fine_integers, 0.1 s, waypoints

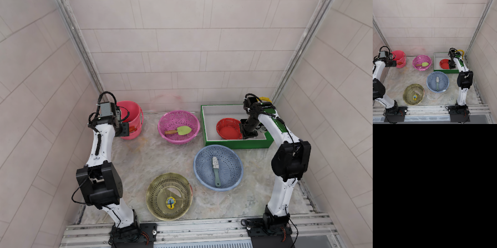R 416 -263 161, 14 3 -99, 99 5 15, 36. L 427 397 209, 51 11 -86, -10 99 7, 60. Camera -126 82 909, 65 -3 -76, -4 -100 1
41567,-26296,16133,21011,22149,1884,3630,42692,39658,20923,-1107,25996,1266,6005

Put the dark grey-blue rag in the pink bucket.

41582,-26293,16200,20984,22112,1819,3590,40402,38982,21612,-898,25525,1292,6014
